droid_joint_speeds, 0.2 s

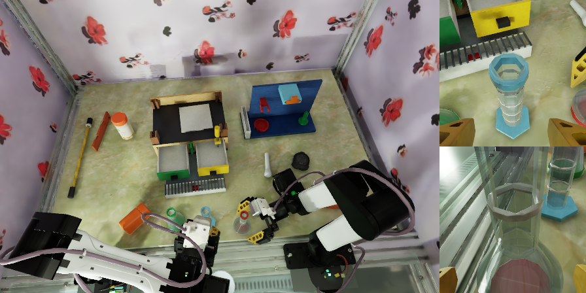R joints 23 87 11 6 -69 -68, 93 -96 28, -26 91 -33, 97 26 -4, 77. L joints -107 89 50 -50 -60 -88, 72 28 112, 83 -24 -50, -28 -96 -1, 49. Camera -117 -19 841, 52 -2 -85, -7 -100 -2

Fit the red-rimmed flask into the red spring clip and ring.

[0.06, 0.05, -0.02, 0.02, 0.01, 0.02, 0.17, 0.00, 0.00, 0.00, 0.00, 0.00, 0.00, 0.47]
